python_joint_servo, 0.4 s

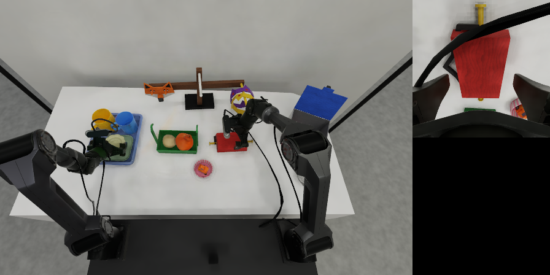R joints 10 133 -92 15 54 -89, 410 -131 65, -2 21 -98, -100 -9 0, 98. L joints 23 118 -35 34 -36 -5, 364 396 61, 69 -3 -72, 7 100 3, 91. Camera -4 5 859, 46 -1 -89, 2 -100 2
right.servo_j([0.176, 2.315, -1.600, 0.262, 0.937, -1.556])
right.gripper.move(0.098)
left.servo_j([0.409, 2.055, -0.608, 0.593, -0.621, -0.090])
left.gripper.move(0.091)

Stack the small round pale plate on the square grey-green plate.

right.gripper.move(0.099)
left.servo_j([0.428, 2.157, -0.623, 0.564, -0.716, -0.031])
left.gripper.move(0.085)
